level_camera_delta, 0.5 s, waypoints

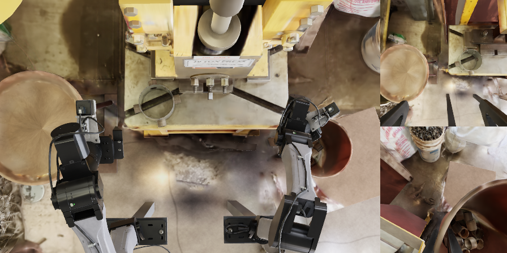R 384 1307 114, 60 77 22, 47 -12 -87, 12. L -202 1023 68, -2 84 54, 100 1 2, 92. Camera 1365, 2 100 8, 100 -2 0

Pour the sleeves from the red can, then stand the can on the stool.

R438484460488505504488 L500444502519500505500
